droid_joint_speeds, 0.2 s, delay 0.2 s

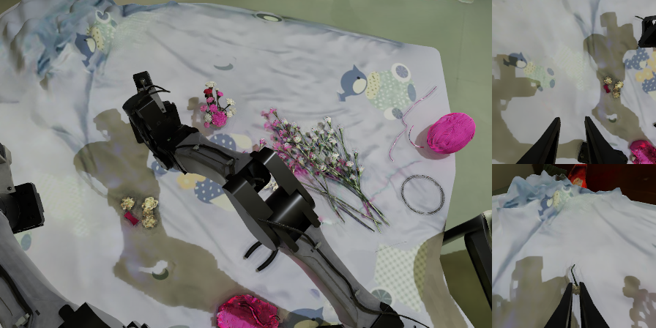R joints 43 147 114 -1 20 15, 531 209 46, 80 26 -55, 29 -96 -2, 11. L joints 42 79 76 -67 10 26, 239 383 202, 34 9 -94, 25 -97 0, 36. Camera -27 33 886, 43 -3 -90, -8 -100 0

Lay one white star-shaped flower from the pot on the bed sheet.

[0.00, 0.01, -0.07, 0.09, -0.02, 0.01, 0.90, 0.00, 0.00, 0.00, 0.00, 0.00, 0.00, 0.60]
